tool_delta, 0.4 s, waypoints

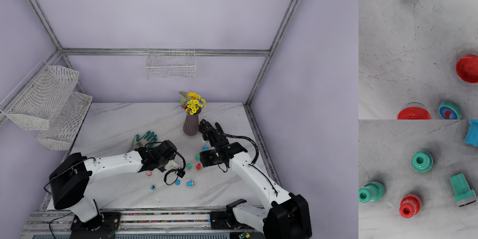R 139 742 366, -21 92 33, 95 12 28, 50. L -39 776 386, 30 83 47, -56 55 -61, 17. Camera 866, 1 77 64, 100 -1 0

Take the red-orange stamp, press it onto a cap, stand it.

R518520499493515486501 L516525510484513506483
